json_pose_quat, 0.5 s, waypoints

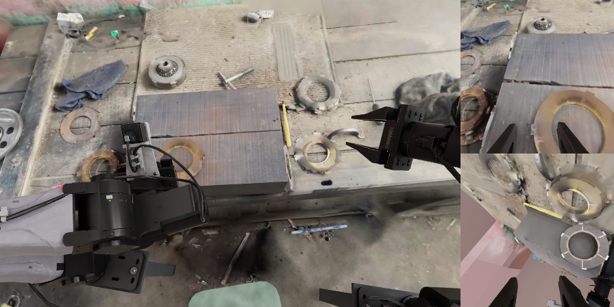R 293 -173 152, 43 66 -62, -85 6 -53, 46. L 201 204 120, 78 26 -57, 28 -96 -6, 43. Camera 24 2 597, 40 11 -91, 14 -99 -5
{"right": {"position": [0.293, -0.173, 0.152], "rotation": [0.434, -0.684, 0.584, 0.054], "gripper": 0.046}, "left": {"position": [0.201, 0.204, 0.120], "rotation": [0.089, -0.879, -0.111, -0.454], "gripper": 0.043}}

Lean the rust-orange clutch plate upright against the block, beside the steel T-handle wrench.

{"right": {"position": [0.293, -0.172, 0.152]}, "left": {"position": [0.204, 0.201, 0.103], "rotation": [0.082, -0.881, -0.114, -0.452], "gripper": 0.044}}
